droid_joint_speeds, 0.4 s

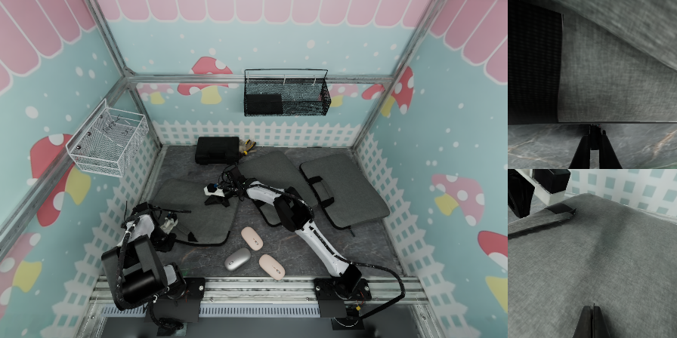R joints 45 157 126 -10 -58 -42, 346 236 37, -31 88 -36, 93 36 7, 0. L joints 28 73 33 -52 3 39, 144 371 21, -1 -7 -100, -18 -98 7, 8. Camera -141 42 896, 63 -2 -78, 0 -100 2

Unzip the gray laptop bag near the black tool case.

[0.00, 0.00, 0.00, 0.00, 0.00, 0.00, 1.00, 0.07, 0.06, 0.04, 0.01, 0.00, 0.07, 0.95]
